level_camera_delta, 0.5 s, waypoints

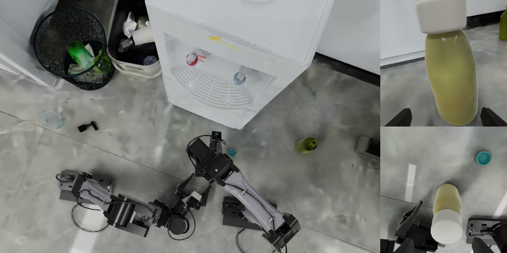R 73 1267 36, -2 100 5, 99 3 -10, 62. L 41 1404 -16, 59 4 81, 80 14 -59, 73. Camera 1447, 0 99 14, 100 0 0

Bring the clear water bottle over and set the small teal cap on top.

R557536527516574501501 L423384541490485481478
